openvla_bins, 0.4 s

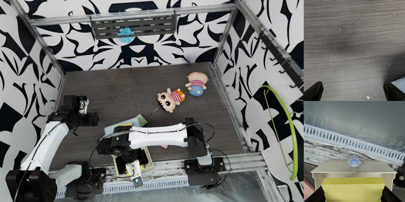R -75 291 712, 12 74 66, -93 31 -18, 73. L -336 99 871, 3 13 99, 100 -1 -3, 87. Camera 909, -2 -55 -83

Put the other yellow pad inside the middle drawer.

122 128 155 132 125 127 169 127 129 128 127 127 128 255
